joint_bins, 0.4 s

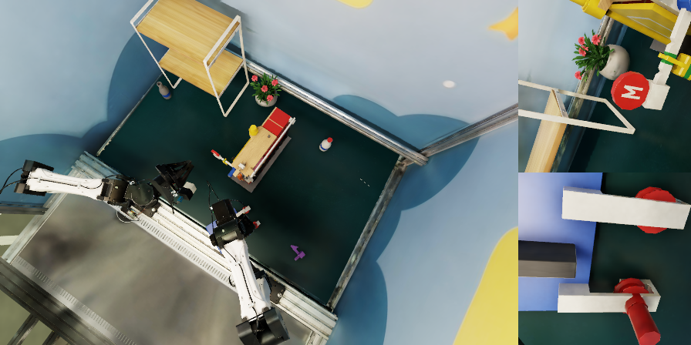R joints 57 77 54 -67 10 -17, 141 -146 96, 15 -11 -98, 94 -28 17, 26. L joints -65 45 29 -7 -49 46, 219 124 216, 94 -25 -25, -33 -38 -86, 17. Camera 183 -180 1007, 18 11 -98, 53 -84 1

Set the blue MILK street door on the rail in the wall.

120 134 135 124 114 177 82 129 128 127 130 130 129 47
